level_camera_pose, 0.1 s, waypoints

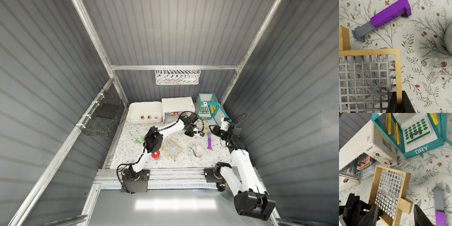R 330 673 403, -27 52 81, 84 53 -6, 49. L 201 775 397, 48 87 0, -50 28 -82, 6. Camera 882, -1 77 63, 100 1 0
R583668351473552581584553494049 L550694349548587500450528418006

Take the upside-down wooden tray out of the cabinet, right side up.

R592673344487561578591538485050 L553702343537591480447503415000
